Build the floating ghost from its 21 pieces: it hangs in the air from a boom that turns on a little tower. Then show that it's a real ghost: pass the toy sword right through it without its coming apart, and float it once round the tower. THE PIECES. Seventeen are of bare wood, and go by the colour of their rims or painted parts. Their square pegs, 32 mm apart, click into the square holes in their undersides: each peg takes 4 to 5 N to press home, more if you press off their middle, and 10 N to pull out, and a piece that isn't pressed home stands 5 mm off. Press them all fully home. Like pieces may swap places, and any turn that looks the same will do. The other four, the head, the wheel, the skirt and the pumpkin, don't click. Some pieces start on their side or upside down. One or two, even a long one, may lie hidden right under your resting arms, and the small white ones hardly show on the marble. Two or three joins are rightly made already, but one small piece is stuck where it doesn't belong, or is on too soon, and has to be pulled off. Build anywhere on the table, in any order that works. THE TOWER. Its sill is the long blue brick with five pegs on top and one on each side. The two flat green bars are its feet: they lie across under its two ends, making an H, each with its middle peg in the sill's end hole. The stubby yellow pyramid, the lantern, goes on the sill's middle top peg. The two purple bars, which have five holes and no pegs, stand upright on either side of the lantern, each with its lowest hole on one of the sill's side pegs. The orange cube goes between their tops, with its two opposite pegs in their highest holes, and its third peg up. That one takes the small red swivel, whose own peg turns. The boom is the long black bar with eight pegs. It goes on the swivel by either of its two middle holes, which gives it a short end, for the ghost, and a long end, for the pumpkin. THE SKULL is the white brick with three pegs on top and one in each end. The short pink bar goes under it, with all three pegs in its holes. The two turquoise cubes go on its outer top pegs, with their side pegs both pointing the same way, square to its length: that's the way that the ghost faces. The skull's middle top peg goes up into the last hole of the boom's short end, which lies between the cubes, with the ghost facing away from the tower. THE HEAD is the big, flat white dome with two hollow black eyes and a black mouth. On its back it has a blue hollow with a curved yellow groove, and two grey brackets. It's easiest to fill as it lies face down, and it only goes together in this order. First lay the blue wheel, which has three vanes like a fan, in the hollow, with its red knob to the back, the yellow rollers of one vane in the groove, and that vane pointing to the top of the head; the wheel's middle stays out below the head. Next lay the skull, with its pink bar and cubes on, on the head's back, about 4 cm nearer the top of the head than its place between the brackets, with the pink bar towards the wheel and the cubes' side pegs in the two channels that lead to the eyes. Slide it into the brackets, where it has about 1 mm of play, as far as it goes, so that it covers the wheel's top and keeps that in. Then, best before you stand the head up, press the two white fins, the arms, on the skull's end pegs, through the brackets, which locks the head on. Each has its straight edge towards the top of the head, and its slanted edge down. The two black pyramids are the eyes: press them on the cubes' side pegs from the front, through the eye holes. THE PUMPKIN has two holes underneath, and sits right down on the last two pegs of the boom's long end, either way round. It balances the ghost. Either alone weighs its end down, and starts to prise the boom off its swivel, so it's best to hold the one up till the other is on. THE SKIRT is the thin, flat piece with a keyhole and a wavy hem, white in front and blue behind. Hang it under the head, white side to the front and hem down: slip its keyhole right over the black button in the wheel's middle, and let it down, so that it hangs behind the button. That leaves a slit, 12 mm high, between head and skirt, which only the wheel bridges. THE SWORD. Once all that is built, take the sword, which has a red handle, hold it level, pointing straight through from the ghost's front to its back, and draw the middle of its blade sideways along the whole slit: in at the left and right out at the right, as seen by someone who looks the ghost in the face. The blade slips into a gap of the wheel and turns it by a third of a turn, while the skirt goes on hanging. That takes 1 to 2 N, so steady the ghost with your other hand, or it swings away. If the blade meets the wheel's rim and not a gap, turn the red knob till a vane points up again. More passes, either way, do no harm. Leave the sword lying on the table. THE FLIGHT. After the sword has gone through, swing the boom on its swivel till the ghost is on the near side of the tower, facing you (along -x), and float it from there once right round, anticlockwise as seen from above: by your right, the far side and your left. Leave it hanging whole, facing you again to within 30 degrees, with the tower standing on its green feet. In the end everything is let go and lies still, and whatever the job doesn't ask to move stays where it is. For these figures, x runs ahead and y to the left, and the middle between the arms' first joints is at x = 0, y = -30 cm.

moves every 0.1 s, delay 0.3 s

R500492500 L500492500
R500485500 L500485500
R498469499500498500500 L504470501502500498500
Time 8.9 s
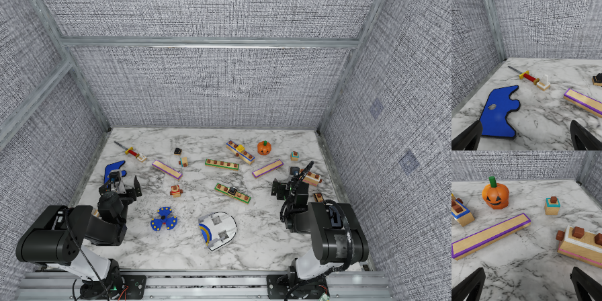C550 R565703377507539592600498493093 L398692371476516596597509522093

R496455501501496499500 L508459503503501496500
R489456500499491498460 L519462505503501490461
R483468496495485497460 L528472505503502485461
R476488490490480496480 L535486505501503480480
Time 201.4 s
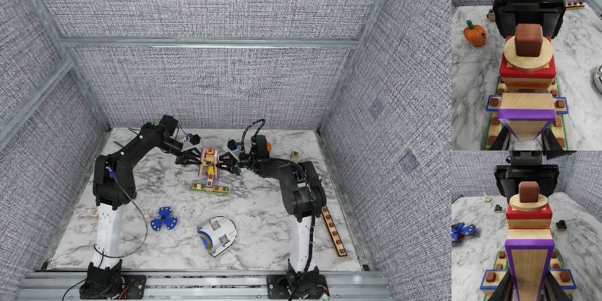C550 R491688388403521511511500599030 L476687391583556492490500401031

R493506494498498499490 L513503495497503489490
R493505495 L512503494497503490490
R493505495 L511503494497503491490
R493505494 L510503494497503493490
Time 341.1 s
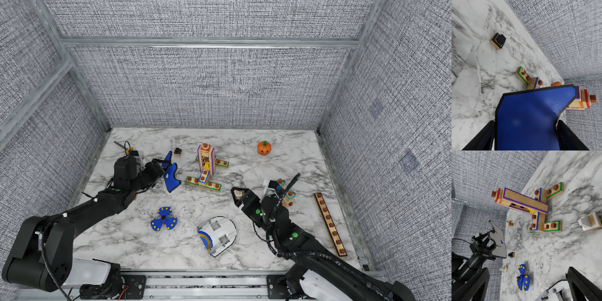C550 R511678346445532577549587499084 L442683380548543577556418511066

R480480498504497525500 L546465493509514477490
R478477496504495526500 L547467492507515476490
R480479496503495524500 L542468492507514479490
R484477497504496523500 L543466490507515479490
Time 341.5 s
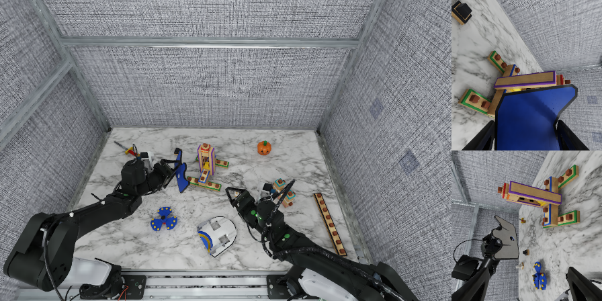C550 R505678346439523576532595498084 L454679377560531574541409505066

R487475496504496521500 L540465490508514479490
R488477496504496519500 L539467490507514480490
R492479496504497515500 L529470492507512484490
R496482496504498511500 L524469493508511485490
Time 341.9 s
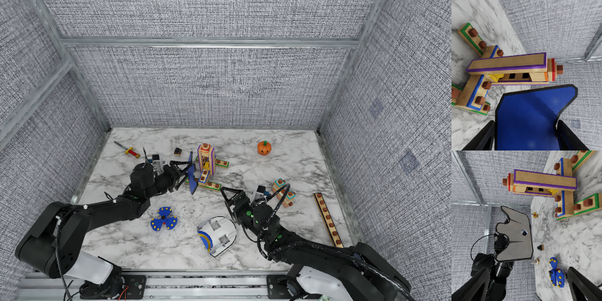C550 R499678345433513573516599496084 L466679375570522568526403504066

R499484496504499508500 L522469493508511486490
R500488497504499506500 L522472493508511487490
R500491497504499505500 L521473492508511489490
R500492497503499504500 L519472493508510489490
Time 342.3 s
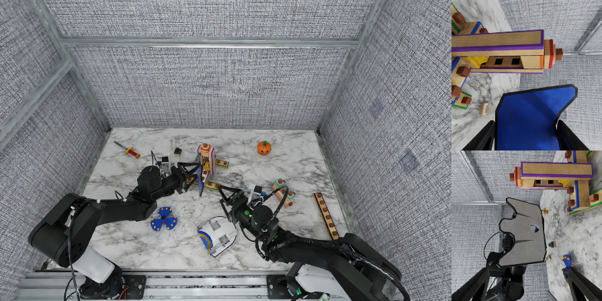C550 R496675345431506572505600497084 L474678373577514563515401505066

R500493497503499503500 L517471494509509490490
R501493497503499503500 L515471495509508491490
R501493497503499503500 L515472496509508491490
R501493497503499503500 L515472496509509491490
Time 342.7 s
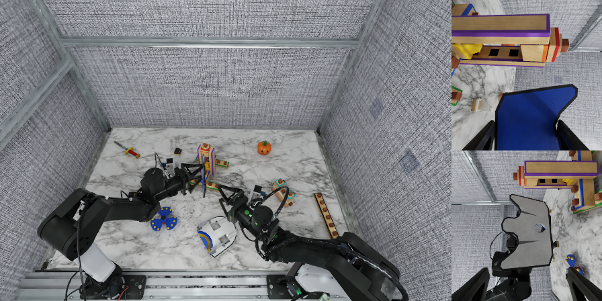C550 R496674345430504572503600497084 L478679372580511559509401506066

R501492497503500503500 L514473496509508492490
R501493497503500503500 L512471497509508493490
R502493498503500503500 L511469497510507493490
R502493498503500503500 L509469498510507493490
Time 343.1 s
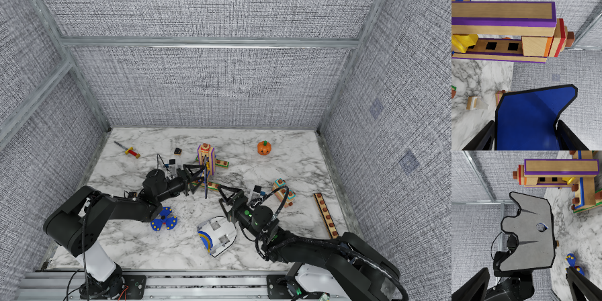C550 R496674345430504571503600497084 L480679371581509558506400506066

R502493498503500503500 L509470498510506494490
R502493498503500503500 L509471499510506494490
R502493498503500503500 L509471499510506494490
R502493498503500503500 L508471499510506494490
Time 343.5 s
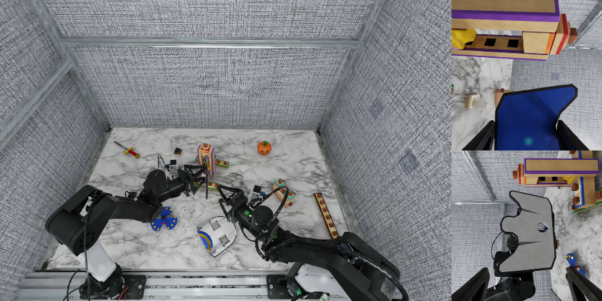C550 R496674345430504571503600497084 L481679371582507557505400507065

R502493498503500503500 L508472499509506494490
R501494499502500502500 L508471499509506495490
R500495499 L508472499509506495490
R500497500 L508472499509506495490
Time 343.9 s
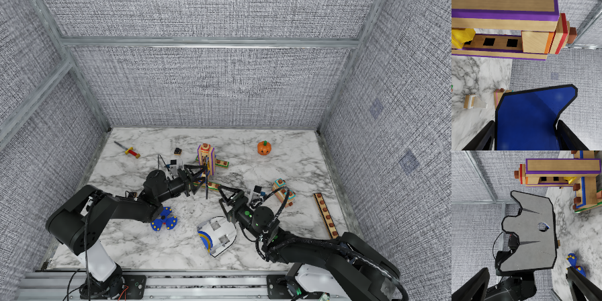C550 R496674344430503571502600498084 L481679371582507557504400506065

R500497500 L508472499509506495490
R500497500 L508472499509506495490
R500497500 L508472499509506495490
R500497500 L507474499509505495490
R500497500 L505481498507504496490
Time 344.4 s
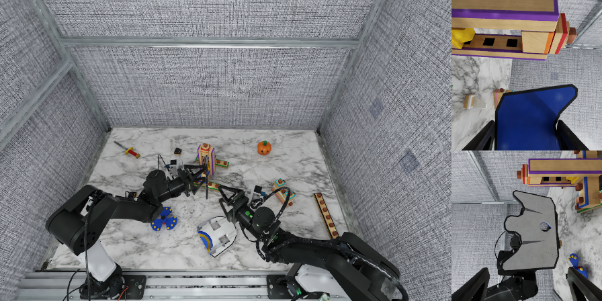C550 R496673344430501571501600499084 L481679371582507556504400506065

R500497500 L502489498504502498490
R500497500 L501494499
R500497500 L501496500
R500498500 L500496500
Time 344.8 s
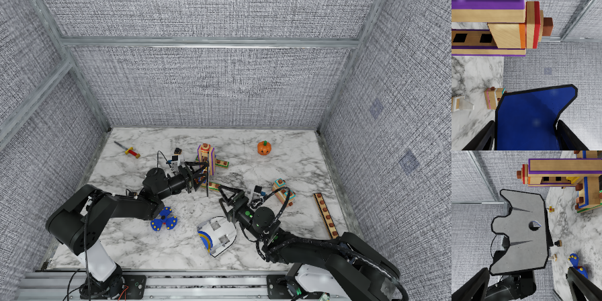C550 R496673344430501571501600499084 L483673371585500553500400500065

L500496500
L500496500
L500496500
L500496500
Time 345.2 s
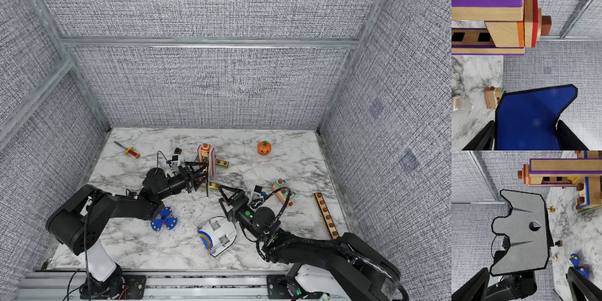C550 R496673344430501571501600500084 L483673370585500553500400499065

L500496500
R495499503 L500496500
R489500507500499501500 L500496500
R483500512499499502500 L500497500
R479497515499498503500 L500497500
R480490514500498505500 L500497500
R486489509501499505500 L500497500
R489491508501499503500 L500497500
R490494508 L500497500
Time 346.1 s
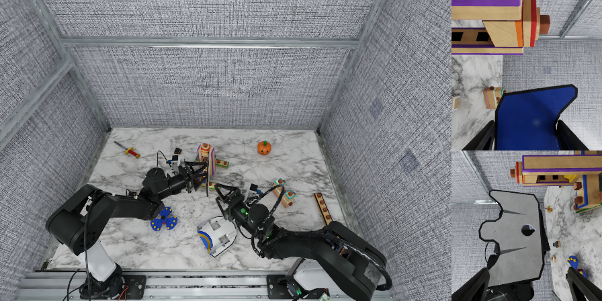C550 R492675348429503570501600497084 L483673370585500553500400499065

R489495509 L500497500
R489496509 L500497500
R491498508 L500498500
R491498509 L500498500
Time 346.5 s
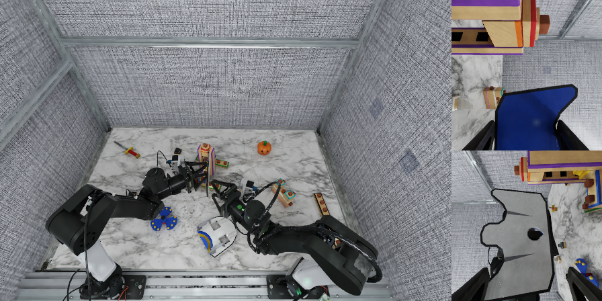C550 R489673350428500570498600498084 L483673370585499553500400499065

R491498509500501501500
R493497508 L500498500
R495497506
R497497504
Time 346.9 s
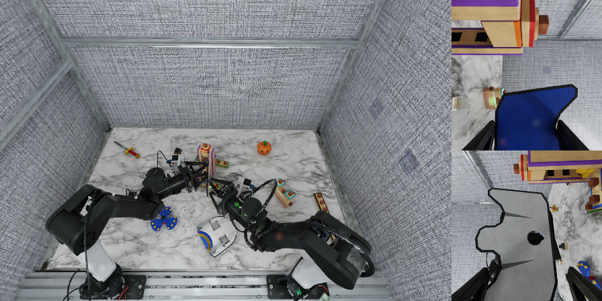C550 R487673352428500570498600498084 L483673370585499553500400499065

R497498504
R497498504
R497498504
R497498504
R497498504
R497498504
R497498504
R497498504
R497499503
R499501502
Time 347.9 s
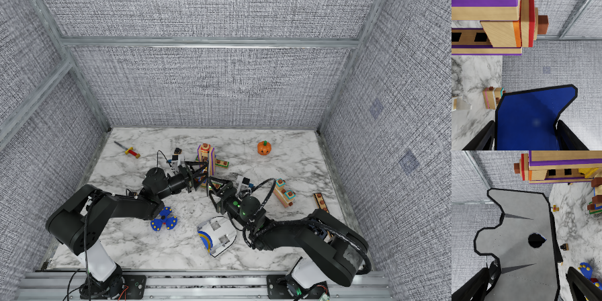C550 R486673352428500570498600498084 L483672370585499553500400499065

hold
hold
hold
R500501500
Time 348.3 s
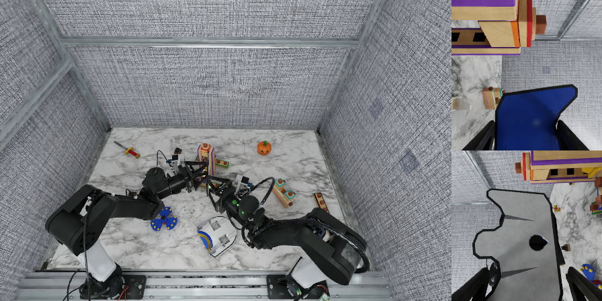C550 R486672353428499570497600498084 L483672370585499553500400498065

R499501500500499500500
R499500499
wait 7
R499499499500499500460
R500499500500499500460
R499502499500499499460
R498504498500499497460 L500505500
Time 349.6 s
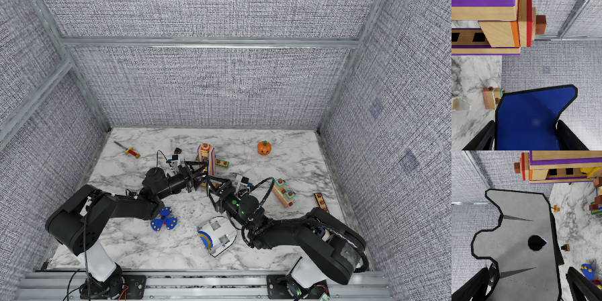C550 R486672353428499570497600498076 L483672370585499553500400498065

R498505498501499496460 L500506500
R498505498501499496460 L500506500
R498505498501499496490 L500506500
R498505498501499496490 L500506500
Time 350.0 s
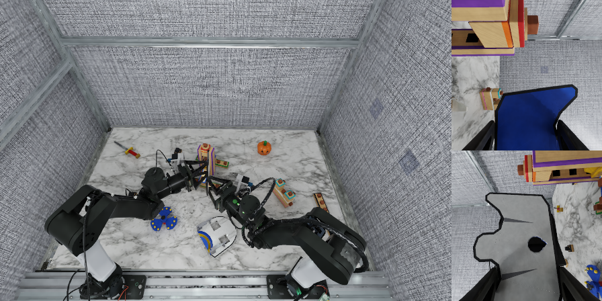C550 R486671354429497570494600498065 L483671370585497553499400497065

R498505498501499496490 L500506500
R498505498501499496490 L500506500
R498505498501499496490 L500506500
R498505498501499496490 L500506500
R498505498501499497490 L500506500
R498504498500499497490 L500505500
R498504498500499497490 L500505500
R498504498500499497490 L500505500
R498505498500499497490 L500505500
R498504498500499497490 L500505500
R498504498500499497490 L500505500
R498504498500499497490 L500505500
R498505498500499497490 L500505500
R498504498500499497490 L500505500
R498504498500499497490 L500505500
R498504498500499497490 L500505500
R498504498500499497490 L500505500
R498504498500499497490 L500505500
R498504498500499497490 L500505500
R499504498501499497490 L500504500
R499504499501499497490 L500504500
R499504499501499497490 L500504500
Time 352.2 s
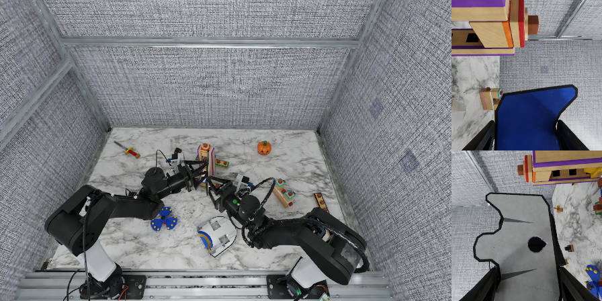C550 R486671354429498570494600498065 L483671370585497553498400497065

R499504498501499497490 L500504500
R498504498501499497490 L500504500
R499504498501499497490 L500504500499500501518
R499504499501499497490 L500504500499500501518
R498504498 L500504500499500501515
R503494503499501505490 L500493500502500497500
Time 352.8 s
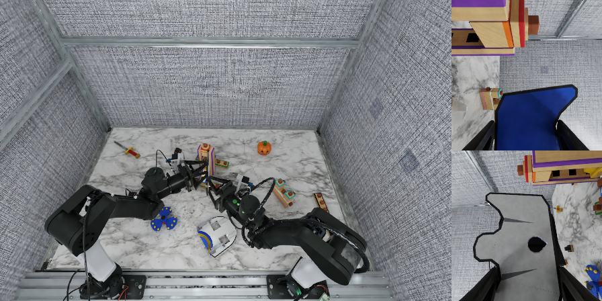C550 R486671354429498570495600498065 L483671370585497553499400497066

R503489503499501508490 L500489500504500496500
R503488503499501509490 L500488500504500496500
R503487503499501509490 L500487500504500495500
R503487503499501510490 L500487500504500495500
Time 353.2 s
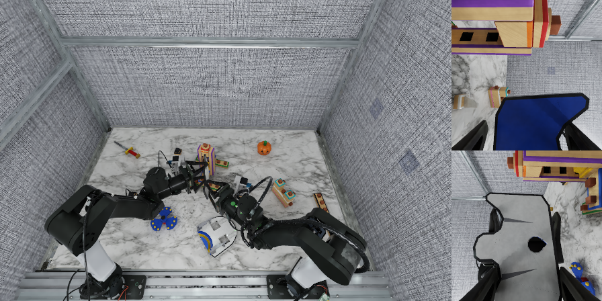C550 R485675352427505569505600499065 L483675370585504553503400502082

R503487503499501510490 L500486500504500495500
R503487503499501510490 L500486500504500495500
R503487503499501510490 L496486498504500495500
R503487503499501510490 L493486496504500495500
R498489505499502507490 L481485489505500495500
R494489509500503505490 L472483481505500495500
R486492516502505498490 L462480479507498498500
R479496523503507492490 L459473481510495499500
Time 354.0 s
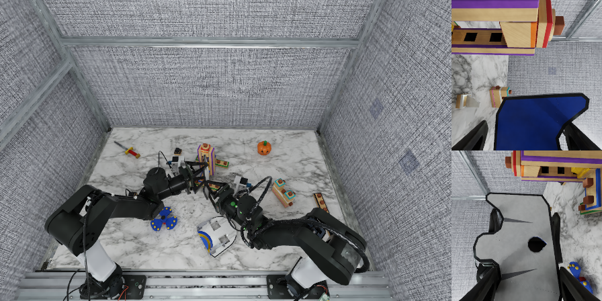C550 R485677352427506568507600498065 L482676370585505553504400503082

R476505526503509486490 L461473485512492505500
R477515526502509481490 L463478488511490510500
R478524525501509477490 L462482492510488514500
R478529523501507475490 L462486493509487516500
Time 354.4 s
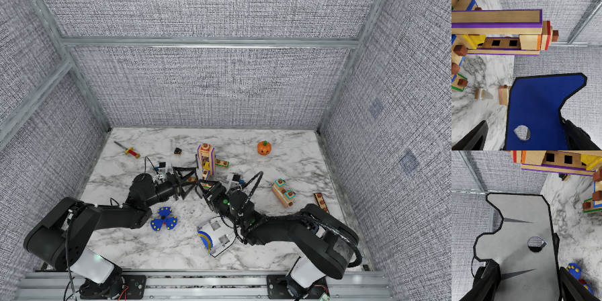C550 R477676354426509567514599501065 L470677365581509558508400503082

R477534521500506472490 L462489493508488518500
R478537519500505471490 L462491494507488519500
R481531522501505473490 L457496497504486521500
R483525524502506474490 L455497499503486522500
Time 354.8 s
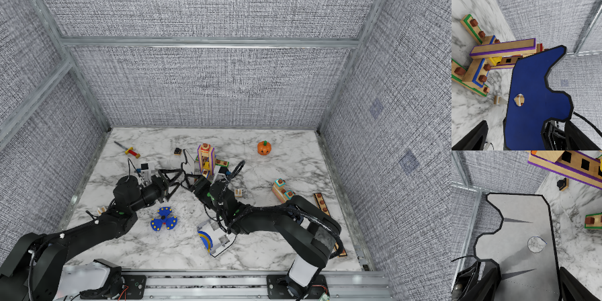C550 R467680361431521570535593507065 L458674361571518568525403500082

R484523524503505474490 L454493500502487523500
R484524523503505474490 L454487501503488523500
R485526522503504474490 L455486501502489523500
R486526522503504474490 L455487499501490523500
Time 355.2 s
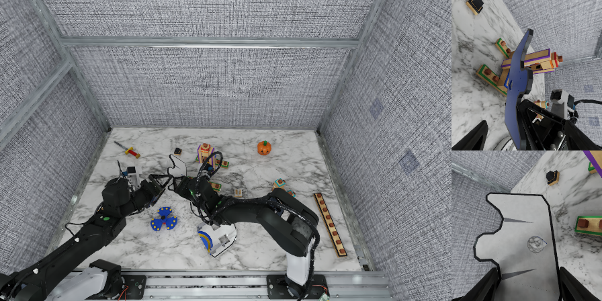C550 R456688365438538568561579511065 L445677358557534575547412504082

R487526522503503473490 L454488499500491524500
R488525522503502473490 L454487499499492524500
R488524522503502473490 L454486499498494524500
R489525521503502473490 L454485499497495524500
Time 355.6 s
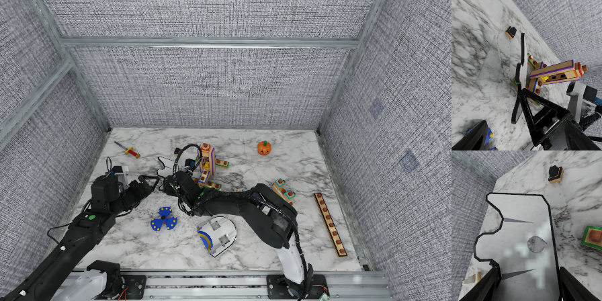C550 R446695370446551568578559518065 L432678356539550577567427513082

R490526520503501473490 L453487499495497523500
R491526519503501472490 L454489499494498523500
R493527519503500473490 L453490499492499522500
R495527518503501473490 L454489499492501522500
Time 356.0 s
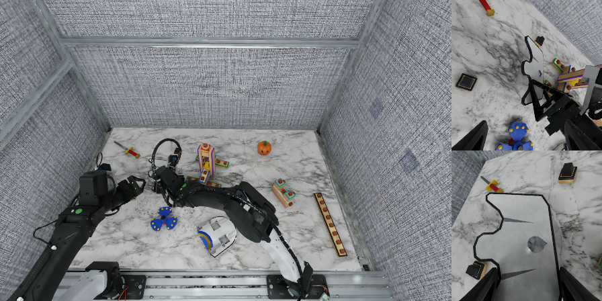C550 R437700375456560566589537526065 L418678353521565573582448523082

R503529514502502478490 L455488500491502521500
R509528511501504483490 L459488501492502518500
R515526508500506487490 L466488502494502515500
R514519509501508492490 L470489503497502512500
